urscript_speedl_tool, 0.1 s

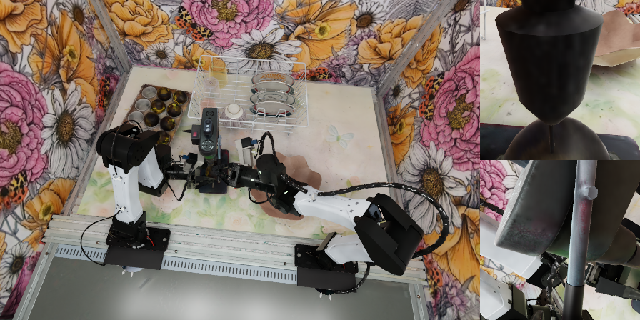R -51 713 335, -90 26 36, 39 84 38, 23. L -81 850 388, 99 16 6, 7 -5 -100, 57. Camera 895, 2 89 46, 100 -2 0

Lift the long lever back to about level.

speedl(in_tool([0.025, -0.108, -0.027, -0.08, 0.12, 0.43]), a=5) # right
rq_move(195) # right
speedl(in_tool([0.000, 0.000, 0.000, 0.00, 0.00, 0.00]), a=5) # left
rq_move(106) # left
